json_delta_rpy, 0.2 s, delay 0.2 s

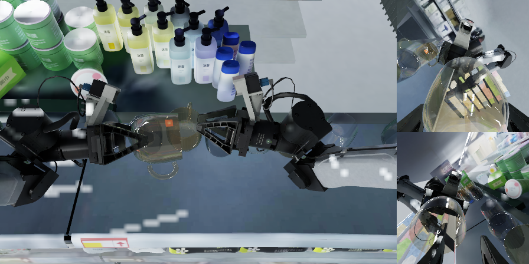R 300 -23 204, 16 98 8, 80 -9 -59, 44. L 260 86 213, 7 -100 3, -53 -2 85, 91. Camera -6 -1 709, 49 -2 -87, -1 -100 2

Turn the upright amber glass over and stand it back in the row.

{"right": {"grip": 0.46}, "left": {"position": {"x": 0.1, "y": 0.1, "z": -0.8}, "rotation": {"roll": 0.0, "pitch": 0.1, "yaw": 0.2}, "grip": 0.74}}
